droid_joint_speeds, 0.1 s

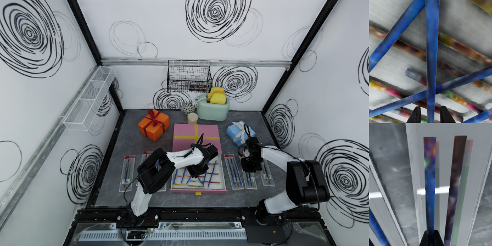R joints 4 89 47 -50 -1 8, 235 -292 27, -1 -1 -100, -8 -100 1, 6. L joints -57 114 80 -57 0 -84, 210 8 37, 0 0 -100, 48 -88 0, 20. Camera -117 97 884, 64 -2 -77, -1 -100 2

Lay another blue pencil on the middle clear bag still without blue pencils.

[0.00, 0.00, 0.00, 0.00, 0.00, 0.00, 1.00, 0.00, 0.03, 0.02, 0.01, 0.05, -0.02, 0.79]
